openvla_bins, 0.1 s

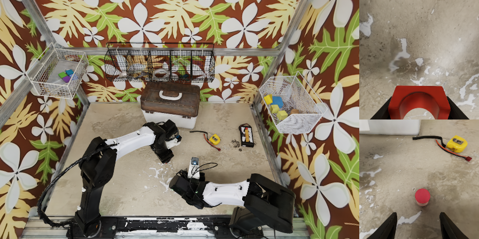R 62 250 860, 6 -28 96, 100 9 -4, 58. L -81 191 914, 8 59 80, 61 61 -51, 60. Camera 898, 0 -62 -78

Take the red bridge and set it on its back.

128 129 129 129 130 128 154 128 129 129 127 126 128 53
